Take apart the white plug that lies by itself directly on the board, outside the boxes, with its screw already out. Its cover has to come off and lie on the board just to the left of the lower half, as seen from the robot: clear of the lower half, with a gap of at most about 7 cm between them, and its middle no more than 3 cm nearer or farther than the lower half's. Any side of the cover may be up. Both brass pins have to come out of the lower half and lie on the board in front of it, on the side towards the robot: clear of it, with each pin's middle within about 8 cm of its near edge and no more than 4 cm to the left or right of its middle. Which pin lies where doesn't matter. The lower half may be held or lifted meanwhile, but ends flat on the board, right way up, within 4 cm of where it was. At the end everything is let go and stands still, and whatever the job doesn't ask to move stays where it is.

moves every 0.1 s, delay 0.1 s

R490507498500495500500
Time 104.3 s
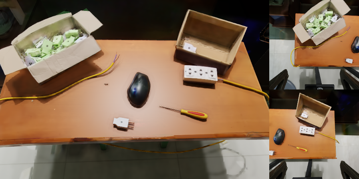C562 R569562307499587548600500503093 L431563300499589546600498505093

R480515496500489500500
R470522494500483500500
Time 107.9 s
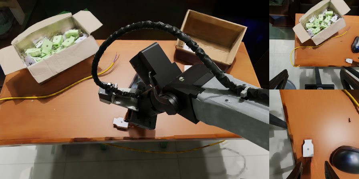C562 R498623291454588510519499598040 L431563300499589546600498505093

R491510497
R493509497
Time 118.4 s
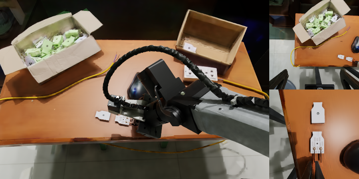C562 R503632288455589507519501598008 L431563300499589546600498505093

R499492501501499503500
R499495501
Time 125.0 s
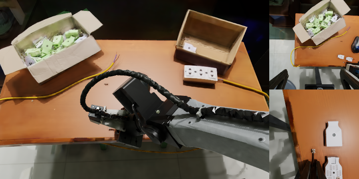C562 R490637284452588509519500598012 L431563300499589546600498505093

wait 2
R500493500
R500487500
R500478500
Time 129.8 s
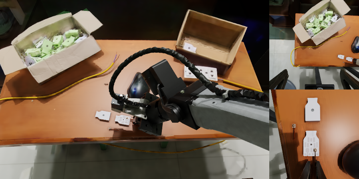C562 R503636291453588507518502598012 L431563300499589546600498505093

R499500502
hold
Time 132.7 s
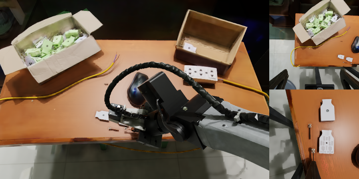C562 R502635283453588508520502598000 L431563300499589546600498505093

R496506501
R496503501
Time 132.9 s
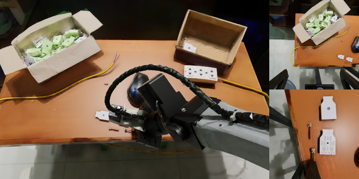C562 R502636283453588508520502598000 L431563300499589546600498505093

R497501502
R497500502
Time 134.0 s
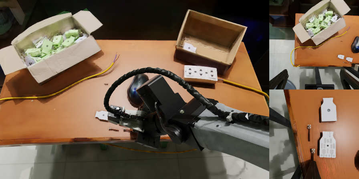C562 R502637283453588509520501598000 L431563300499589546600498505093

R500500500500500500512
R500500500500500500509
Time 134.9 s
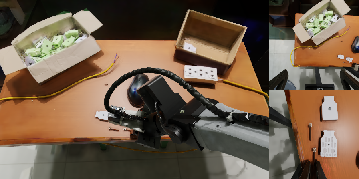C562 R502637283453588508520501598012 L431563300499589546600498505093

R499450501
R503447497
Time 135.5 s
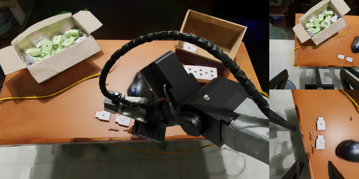C562 R502615283451586512520498598056 L431563300499589546600498505093

R508494492497499497532
R506496495498500498513
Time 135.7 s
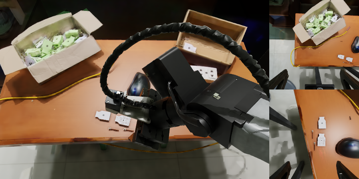C562 R503613282452587510520500598086 L431563300499589546600498505093

R504494499
R502494500
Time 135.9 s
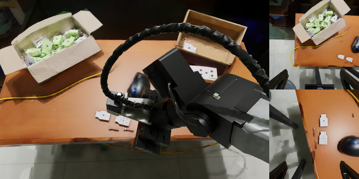C562 R504614281453588509520501598092 L431563300499589546600498505093

R501493501
R500493502
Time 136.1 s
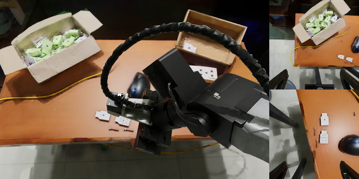C562 R504614280454588508520502598092 L431563300499589546600498505093

R500495501
R500497501
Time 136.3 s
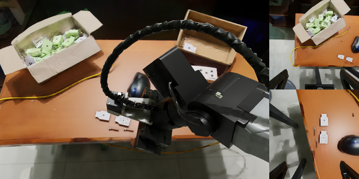C562 R504612281453588509520501598092 L431563300499589546600498505093

hold
hold
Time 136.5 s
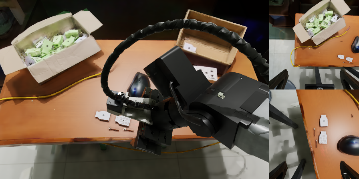C562 R504612281453588509520501598092 L431563300499589546600498505093

hold
hold
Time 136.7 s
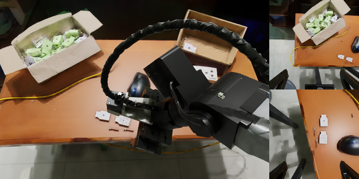C562 R504612281453588509519500598092 L431563300499589546600498505093

hold
hold
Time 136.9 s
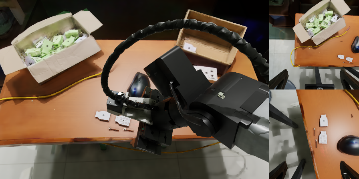C562 R504612281453588509520500598092 L431563300499589546600498505093

hold
hold
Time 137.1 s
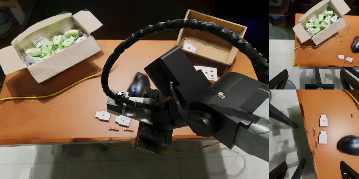C562 R504612281453588509520500598092 L431563300499589546600498505093

hold
hold
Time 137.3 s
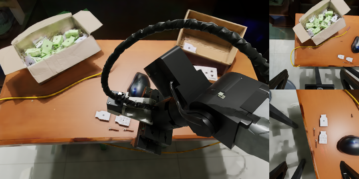C562 R504612281453588509520500598092 L431563300499589546600498505093

hold
hold
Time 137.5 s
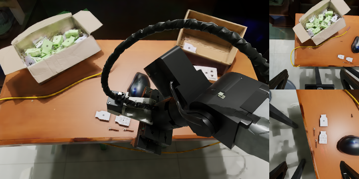C562 R504612281453588509520500598092 L431563300499589546600498505093

hold
hold
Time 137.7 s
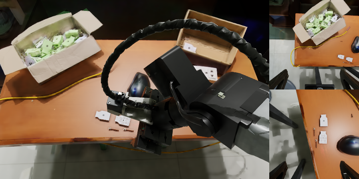C562 R504612281453588509520500598092 L431563300499589546600498505093

done
